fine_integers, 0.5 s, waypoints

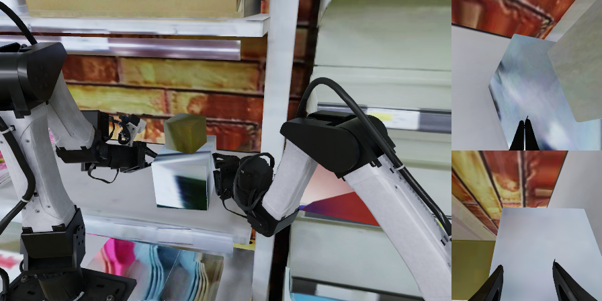R 386 135 26, 75 66 3, 4 0 -100, 51. L 367 297 32, 73 -56 -39, -34 -79 51, 0. Camera -269 -45 413, 87 21 -45, 23 -97 0
38589,13460,2613,-14522,6367,-6974,5095,36742,29711,3190,21861,-734,11866,0

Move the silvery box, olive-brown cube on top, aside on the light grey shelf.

36650,16083,2182,-14813,5678,-6292,5032,35487,26589,3180,21190,-1300,11137,0
